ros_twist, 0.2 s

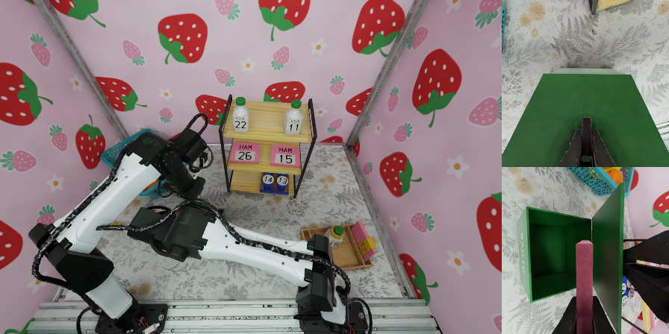R 216 105 243, 66 15 -73, 74 -29 61, 12. L 290 117 239, 16 -6 -99, -36 -93 -1, 9. Camera -52 -59 791, 63 0 -77, -1 -100 0

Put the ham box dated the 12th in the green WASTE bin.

right_twist: {linear: {x: 0.023, y: 0.078, z: -0.015}, angular: {x: 0.48, y: -0.38, z: -0.01}}
right_gripper: {position: 0.000}
left_twist: {linear: {x: 0.000, y: 0.000, z: 0.000}, angular: {x: 0.00, y: 0.00, z: 0.00}}
left_gripper: {position: 0.002}
